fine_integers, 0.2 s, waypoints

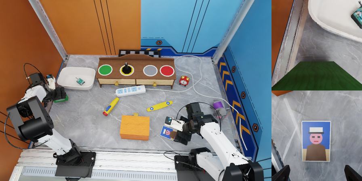R 146 -227 53, 11 32 -94, 94 -33 0, 90. L 342 484 77, 43 11 -90, 25 -97 -1, 85. Camera -134 -26 905, 54 4 -84, 4 -100 -2
14588,-22670,5301,-23758,-16848,-4079,8960,34165,48375,7668,-29760,-3733,-6975,8509

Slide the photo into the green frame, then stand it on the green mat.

14607,-22675,5308,-23755,-16861,-4089,9000,34758,48661,9084,-29599,-3704,-7401,4325
